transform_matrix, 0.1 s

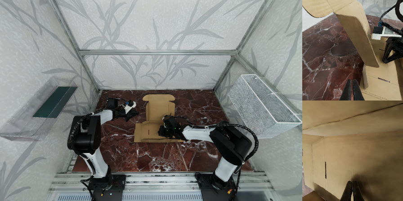R 295 -4 16, 31 51 -80, 2 -85 -53, 0. L 397 155 115, 25 -90 -37, -95 -30 8, 4. Camera -49 60 798, 64 0 -77, -1 -100 0
right matrix: 0.952 0.017 0.307 0.295 -0.150 -0.846 0.512 -0.004 0.268 -0.533 -0.803 0.016; gripper: 0.000
left matrix: 0.183 -0.951 0.248 0.397 -0.332 -0.298 -0.895 0.155 0.925 0.082 -0.370 0.115; gripper: 0.004

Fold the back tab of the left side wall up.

right matrix: 0.962 -0.036 0.271 0.284 -0.157 -0.884 0.440 -0.020 0.224 -0.466 -0.856 -0.007
left matrix: 0.116 -0.982 0.150 0.398 -0.534 -0.189 -0.824 0.184 0.837 0.015 -0.547 0.093; gripper: 0.000
